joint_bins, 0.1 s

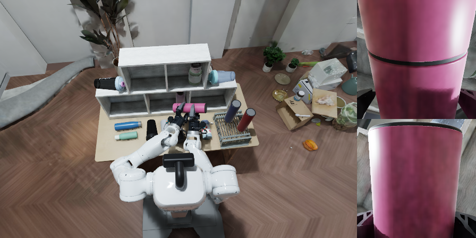R joints -92 -82 66 -100 71 -38 6, 514 -117 288, 90 -10 41, 35 -38 -86, 63. L joints 59 -63 -29 -104 -147 -31 -5, 526 -71 263, 87 -48 0, 15 28 95, 78. Camera -185 7 1361, 50 -2 -87, -3 -100 0

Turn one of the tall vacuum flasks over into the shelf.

127 127 129 128 127 129 128 72 130 127 126 128 131 129 130 119
